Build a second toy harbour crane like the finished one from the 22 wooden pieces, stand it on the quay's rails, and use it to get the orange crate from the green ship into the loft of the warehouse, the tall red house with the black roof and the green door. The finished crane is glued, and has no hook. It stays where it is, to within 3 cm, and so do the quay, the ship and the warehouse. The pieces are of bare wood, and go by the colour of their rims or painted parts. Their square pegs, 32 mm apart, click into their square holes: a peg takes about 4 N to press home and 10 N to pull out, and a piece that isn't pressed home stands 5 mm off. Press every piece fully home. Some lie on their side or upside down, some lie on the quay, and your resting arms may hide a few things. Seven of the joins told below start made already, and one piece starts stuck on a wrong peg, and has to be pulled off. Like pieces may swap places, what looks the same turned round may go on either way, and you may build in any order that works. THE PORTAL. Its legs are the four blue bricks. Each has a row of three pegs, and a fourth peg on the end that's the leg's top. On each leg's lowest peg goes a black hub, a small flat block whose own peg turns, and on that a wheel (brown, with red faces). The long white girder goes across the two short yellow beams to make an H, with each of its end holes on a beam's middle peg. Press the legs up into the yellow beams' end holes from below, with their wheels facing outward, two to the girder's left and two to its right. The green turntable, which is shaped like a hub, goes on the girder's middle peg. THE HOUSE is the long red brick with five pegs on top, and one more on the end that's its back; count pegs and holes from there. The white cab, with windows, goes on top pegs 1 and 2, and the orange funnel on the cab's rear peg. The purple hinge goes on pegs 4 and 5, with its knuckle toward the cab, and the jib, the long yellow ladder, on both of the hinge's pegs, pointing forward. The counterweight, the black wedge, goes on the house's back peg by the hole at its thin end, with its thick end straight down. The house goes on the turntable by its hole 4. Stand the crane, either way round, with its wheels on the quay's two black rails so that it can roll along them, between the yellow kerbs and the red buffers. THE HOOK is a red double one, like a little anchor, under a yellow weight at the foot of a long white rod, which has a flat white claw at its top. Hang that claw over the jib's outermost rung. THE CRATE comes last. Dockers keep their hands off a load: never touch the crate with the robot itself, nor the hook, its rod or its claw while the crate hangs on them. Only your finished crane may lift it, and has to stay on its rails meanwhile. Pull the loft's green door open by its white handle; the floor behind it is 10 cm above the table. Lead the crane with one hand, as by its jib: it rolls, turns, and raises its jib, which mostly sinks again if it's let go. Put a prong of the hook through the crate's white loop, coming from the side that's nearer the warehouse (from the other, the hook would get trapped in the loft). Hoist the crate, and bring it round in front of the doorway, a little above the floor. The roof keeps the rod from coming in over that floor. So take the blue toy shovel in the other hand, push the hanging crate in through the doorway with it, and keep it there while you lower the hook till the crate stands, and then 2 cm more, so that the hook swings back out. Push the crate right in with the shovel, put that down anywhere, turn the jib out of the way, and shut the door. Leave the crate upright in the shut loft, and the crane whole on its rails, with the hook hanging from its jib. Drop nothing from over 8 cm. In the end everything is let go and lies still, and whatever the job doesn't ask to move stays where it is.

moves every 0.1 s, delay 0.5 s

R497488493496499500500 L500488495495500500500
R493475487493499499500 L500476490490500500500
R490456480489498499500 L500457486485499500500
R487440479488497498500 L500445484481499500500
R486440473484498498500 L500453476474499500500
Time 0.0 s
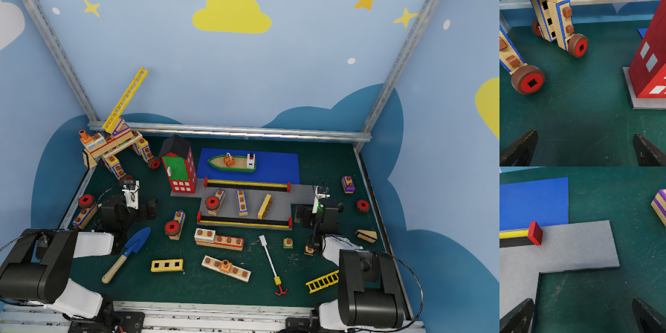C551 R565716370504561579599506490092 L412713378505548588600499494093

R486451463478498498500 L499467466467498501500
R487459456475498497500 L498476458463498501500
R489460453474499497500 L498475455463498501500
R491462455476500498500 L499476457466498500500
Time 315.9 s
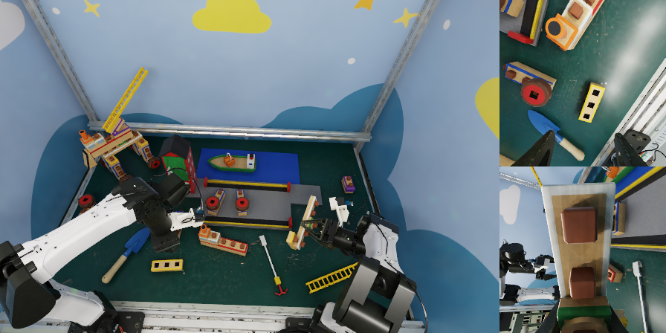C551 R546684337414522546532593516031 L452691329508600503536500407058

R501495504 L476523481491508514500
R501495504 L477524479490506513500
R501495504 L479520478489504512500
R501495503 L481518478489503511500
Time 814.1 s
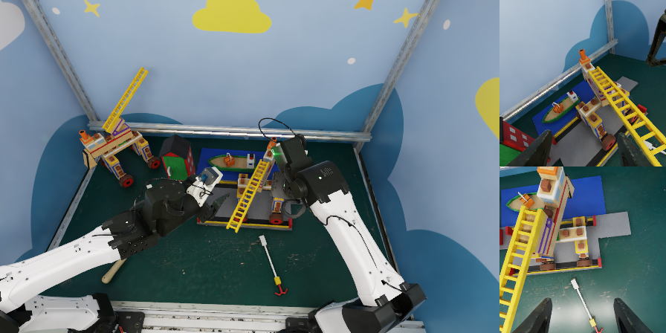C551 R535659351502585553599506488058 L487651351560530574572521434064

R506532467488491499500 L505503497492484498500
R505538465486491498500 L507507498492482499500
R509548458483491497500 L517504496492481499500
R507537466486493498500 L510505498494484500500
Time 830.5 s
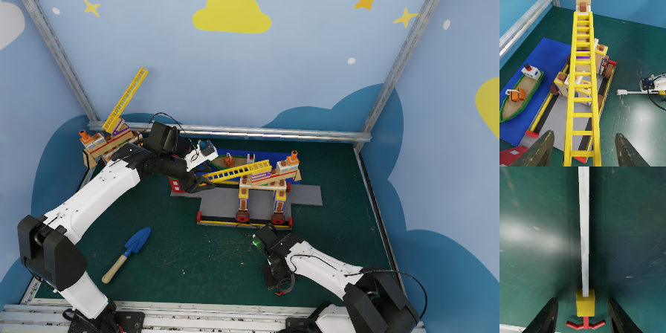C551 R531726310500600500595500530047 L479666368576562520529495405060

R503503497 L499478499505497494500
R503503497 L499478499505497494500
R503503497 L500476499505497494500
R503502497 L500476500505497494500
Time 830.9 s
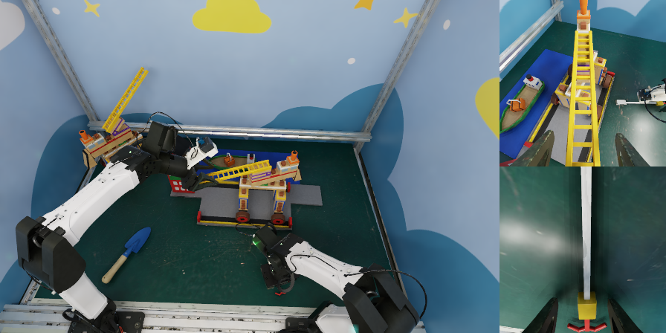C551 R531726310500600501595500530047 L481663369580557521529495404060

R502502498 L498478498504497496500
L497481497504497497500
L496483496503497498500
L496484496503497499500
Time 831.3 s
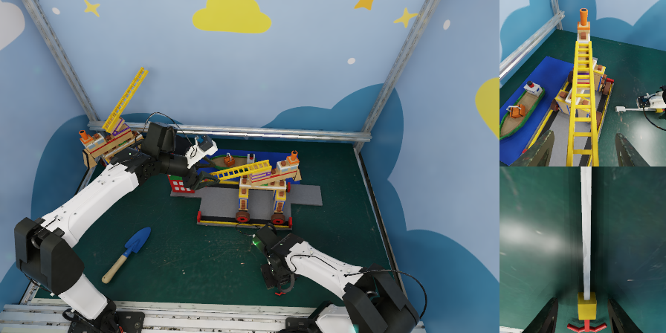C551 R531727310500600501595500530047 L483661369583551522529494404060

L496485496503498499500
L495485496503498499500
L495485496503498499500
L495485497503497499500
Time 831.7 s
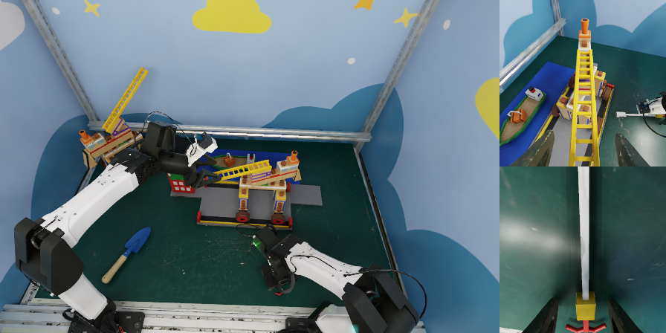C551 R531727310500600500595500530047 L484659370585548523529494405060

L495486497503497500500
L495486497503497500500
L495486497504497500500
L495486497503497500500
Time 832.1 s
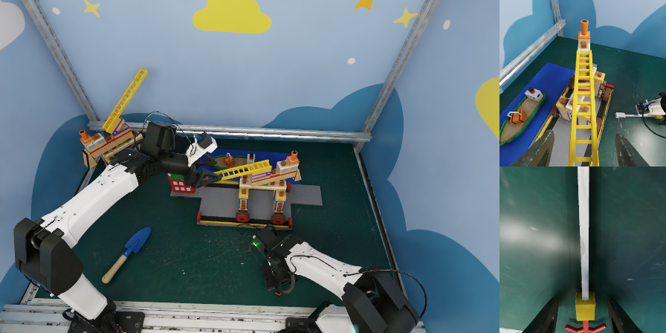C551 R531727310500600500595500530047 L484659370585548523529494404060

L495485497503497500500
L495486497503497500500
R500500500501500500460 L495486497503497500500
R500500500501500500460 L495486497504497500500
R500499500501500500475 L495486497504497500500
R500499500501500500486 L495486497503497500500
R500499500501500500486 L495486497503497500500
R500499500501500500486 L495486497503497500500
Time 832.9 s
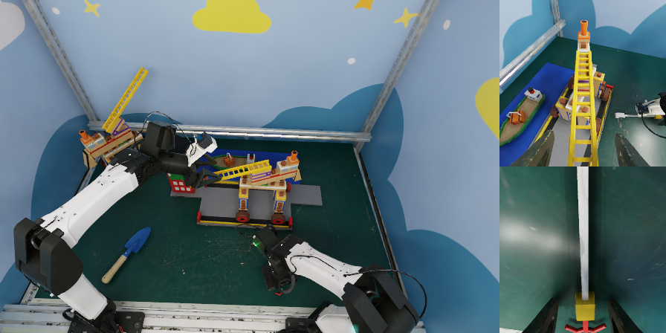C551 R531727310500600500595500530036 L484659370585548522529494404060

L495486497503497500500
L495486497503497500500
L495487498503497500500
L496491499502497500500
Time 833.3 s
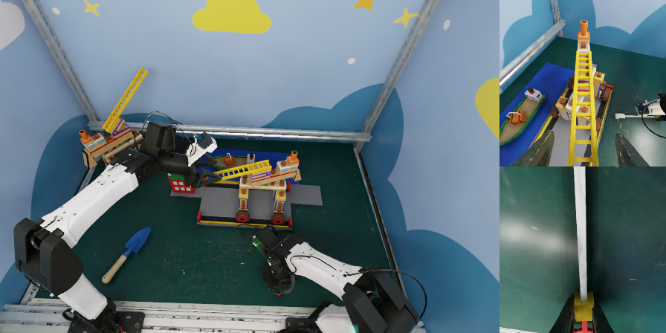C551 R531727310500600500595500530015 L484659370585548522529494404060

L497497501
L498502503
L498503503
L498503503
L498503503
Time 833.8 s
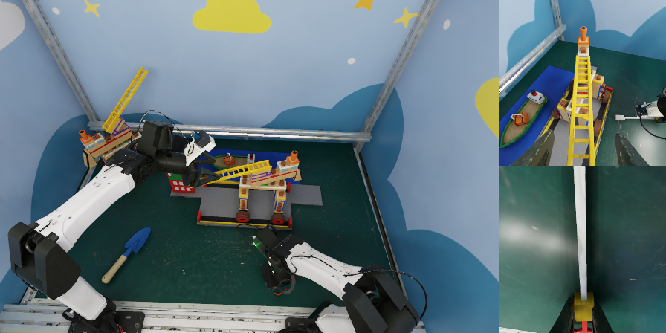C551 R531727309500600500595500530015 L483655368586546524529496404060

L498503503
L498503503
L499503503
L499503502
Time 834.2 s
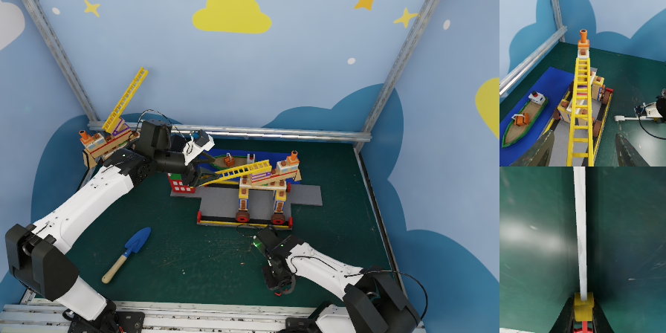C551 R531727310500600500595500530015 L483654368586545525530496405060

L499502501
L500502501
L500502501
hold
hold
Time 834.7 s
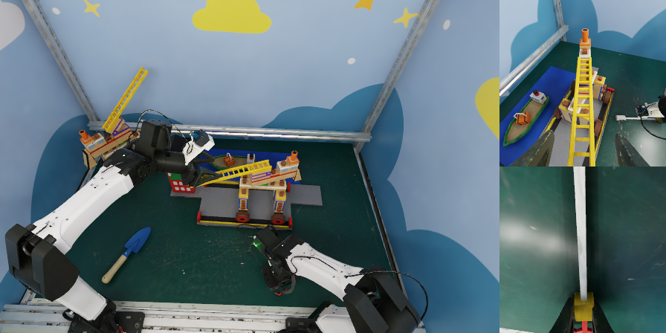C551 R531727310500600501595500530015 L483655369585546526531496405060

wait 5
L497500498496497500500
L493497496492494500500
L489495493486489500500
L485490490483486500500
R500487500 L482485488481483500500
R500475500 L480480487481482499500
R496465503500496500490 L479482487481481499500
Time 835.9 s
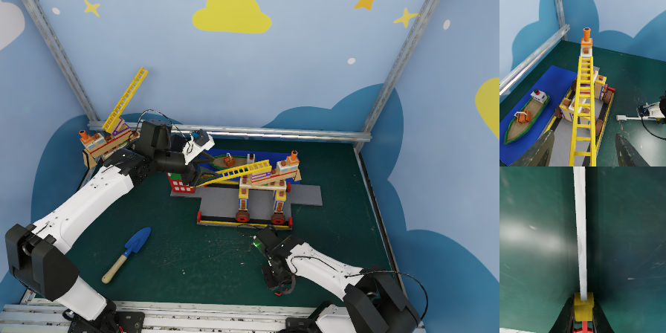C551 R531727310500600500595500530015 L482655369585546526532496405060

R493463504500492500490 L478486486480481499500
R493471502498487498490 L478490486479481499500
R494478499498484497490 L478492486479481499500
R494483500498482497490 L477493485479480499500
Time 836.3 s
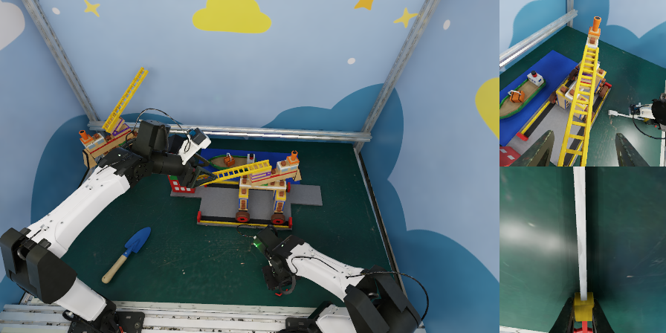C551 R532726309500600500595500530015 L479655367580553528544480413060

R493486501498481497490 L477494483479480499500
R492488503498481497490 L476496483479480499486
R490489504499480497490 L476497483480481498486
R489490505499480498490 L477500482480481498492
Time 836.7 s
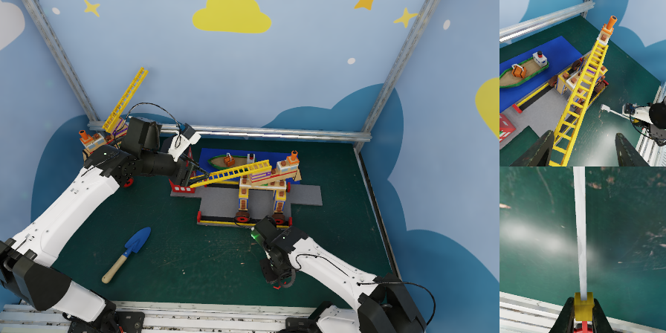C551 R528715311498600502593501535015 L473652364574559532559464428060

R489490506499480498490 L477502482480481498500
R488490506499480498490 L479505481479481498500
R487491506499480498490 L478508481478481498500
R486491506499480498490 L479513481477482498500
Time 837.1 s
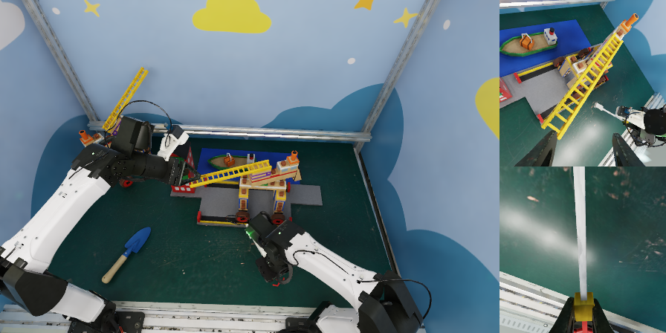C551 R526710312500600501586500550015 L466652360568566532571451449050

R487492506499480498490 L480516480477482498500
R486492506499480499490 L482519480476483498500
R485493506499480499490 L484520479476483498500
R484494507498480499490 L485520481476483498500
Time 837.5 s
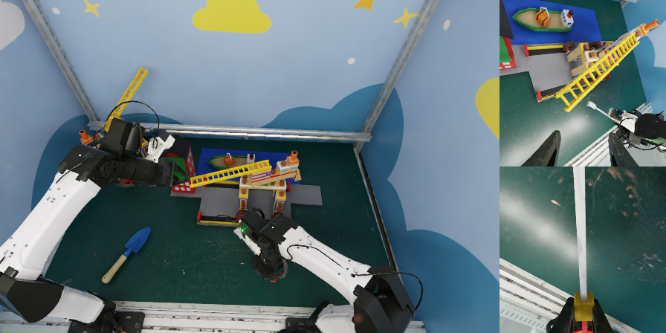C551 R522707314500600501576499565015 L460653356563571532577443473046

R482495507498480498490 L487520480476483497500
R480495507498480499490 L489519480476483497500
R479496506498480499490 L490519480476483496500
R476496506498480499490 L492518480475483495500
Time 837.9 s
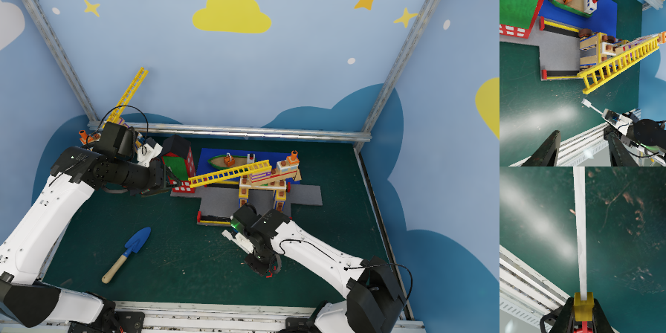C551 R518705316501600501565499576015 L455656353560575529579439496046

R473497505498480499490 L493517481475483495500
R468499504498483499490 L496517481475483495500
R465500502498486499490 L497517481475484495500
R476501501498491499490 L498519480474483495500
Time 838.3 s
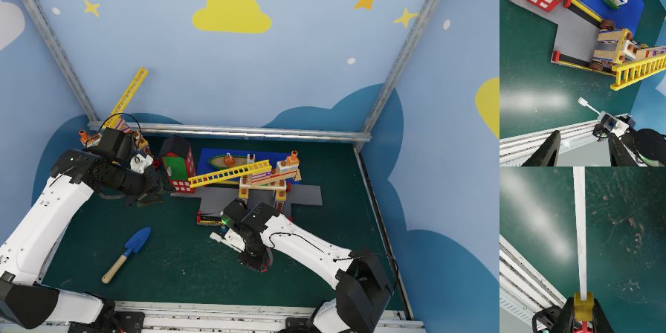C551 R512702318502600500549499587015 L450662349555580522576440526046

R488502500498495499490 L498518481473483495500
R498502500498497500490 L499519481473483495500
R498502501 L500519482473483496500
R498502501 L501521482472483496500
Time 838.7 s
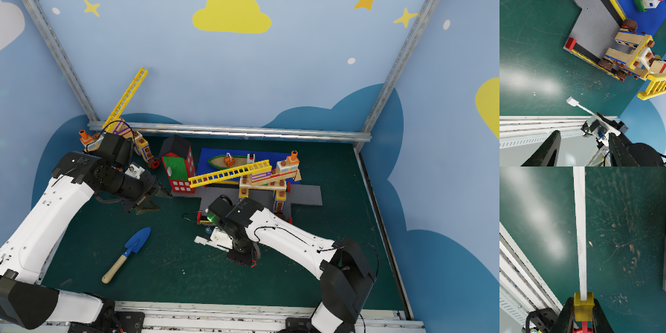C551 R503701321502600500534499594015 L447667346554583515568446550046

R498502501 L501521482471483496500
R498502501 L502523482470483497500
R498502501 L503524482469483497500
R498502501 L506526481469484497500
